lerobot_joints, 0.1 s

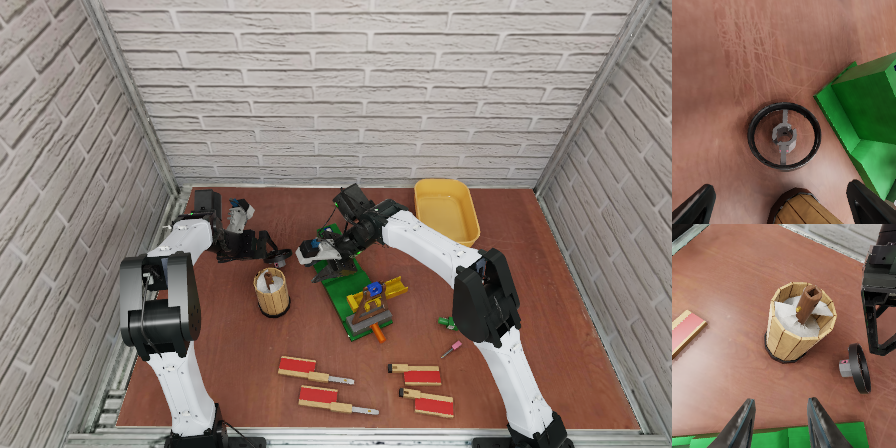R joints 38 135 121 -51 -42 -69, 357 119 135, -18 72 -67, 91 38 16, 40. L joints 6 111 79 -36 30 6, 442 265 93, 36 -47 -81, -19 -88 42, 92. Camera -131 70 901, 63 0 -77, 0 -100 0
{"right_j1.pos": 38.3, "right_j2.pos": 134.7, "right_j3.pos": 120.8, "right_j4.pos": -51.3, "right_j5.pos": -42.4, "right_j6.pos": -69.4, "right_grip.pos": 43, "left_j1.pos": 6.0, "left_j2.pos": 111.1, "left_j3.pos": 79.2, "left_j4.pos": -36.5, "left_j5.pos": 30.2, "left_j6.pos": 6.3, "left_grip.pos": 99}

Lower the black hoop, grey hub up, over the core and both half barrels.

{"right_j1.pos": 38.3, "right_j2.pos": 134.7, "right_j3.pos": 120.8, "right_j4.pos": -51.3, "right_j5.pos": -42.4, "right_j6.pos": -69.4, "right_grip.pos": 45, "left_j1.pos": 6.3, "left_j2.pos": 112.6, "left_j3.pos": 79.3, "left_j4.pos": -36.4, "left_j5.pos": 33.1, "left_j6.pos": 7.3, "left_grip.pos": 99}
